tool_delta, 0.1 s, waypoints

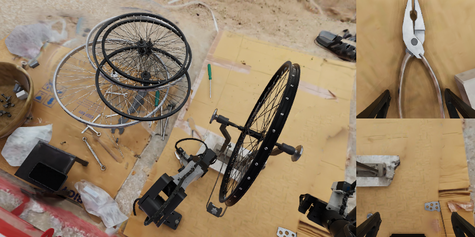R 457 714 9, 22 88 43, 89 1 -47, 93. L 54 1023 185, -15 97 20, 80 0 60, 78. Camera 1040, 0 91 41, 100 0 0

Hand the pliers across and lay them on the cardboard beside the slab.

L500500503501500500496
